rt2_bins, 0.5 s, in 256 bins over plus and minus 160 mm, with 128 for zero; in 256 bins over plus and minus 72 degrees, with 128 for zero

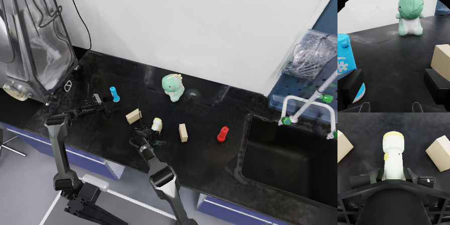R 415 36 86, 63 -5 -78, 2 -100 7, 36. L 518 343 67, 74 -62 -25, -64 -76 0, 85. Camera -68 -240 1154, 50 19 -84, 35 -94 0

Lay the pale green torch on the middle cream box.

0 129 129 119 128 127 128 255 128 128 128 128 128 128 0
